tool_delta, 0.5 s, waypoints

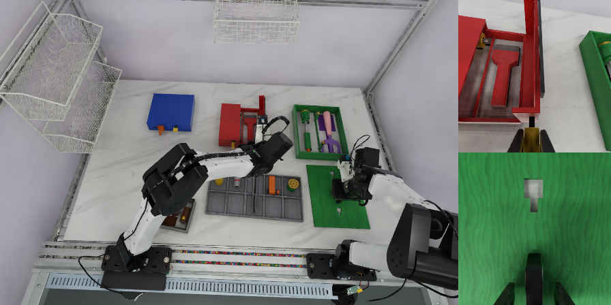R 396 831 334, 1 97 24, 100 0 -3, 34. L 139 763 501, 13 58 81, 99 -16 -5, 13. Camera 853, 2 86 51, 100 -2 0

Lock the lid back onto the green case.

R500500500500500500501 L486474511507497503487
